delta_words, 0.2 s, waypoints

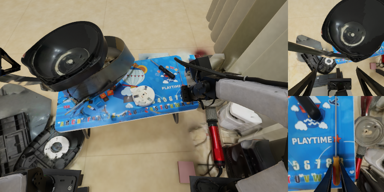R 192 570 302, -4 94 35, 99 0 12, 17. L -372 283 233, 3 88 48, 100 -1 -3, 92. Camera 587, 0 88 47, 100 0 0

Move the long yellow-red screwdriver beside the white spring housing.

R left 8 up 61 near 3 tipaway 4 cw 1 tipleft 1 close 17 L right 0
